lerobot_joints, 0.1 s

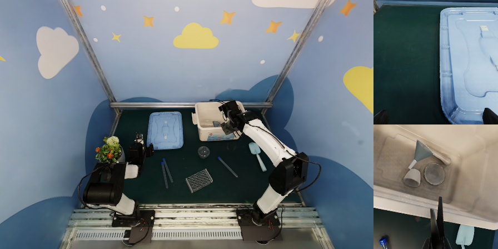R joints 23 99 94 -56 21 -8, 413 -199 219, 56 -14 -82, 31 -88 36, 9. L joints -2 90 23 39 -6 -3, 382 312 70, 87 9 -48, 10 -100 -1, 96. Camera -119 50 884, 64 -1 -77, -1 -100 0
{"right_j1.pos": 22.6, "right_j2.pos": 98.7, "right_j3.pos": 93.8, "right_j4.pos": -55.7, "right_j5.pos": 20.7, "right_j6.pos": -7.9, "right_grip.pos": 9, "left_j1.pos": -1.6, "left_j2.pos": 89.8, "left_j3.pos": 23.1, "left_j4.pos": 38.7, "left_j5.pos": -6.4, "left_j6.pos": -3.3, "left_grip.pos": 100}

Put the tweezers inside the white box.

{"right_j1.pos": 16.3, "right_j2.pos": 106.8, "right_j3.pos": 110.2, "right_j4.pos": -52.1, "right_j5.pos": 23.3, "right_j6.pos": -7.8, "right_grip.pos": 3, "left_j1.pos": -1.6, "left_j2.pos": 89.8, "left_j3.pos": 23.1, "left_j4.pos": 38.7, "left_j5.pos": -6.4, "left_j6.pos": -3.3, "left_grip.pos": 100}
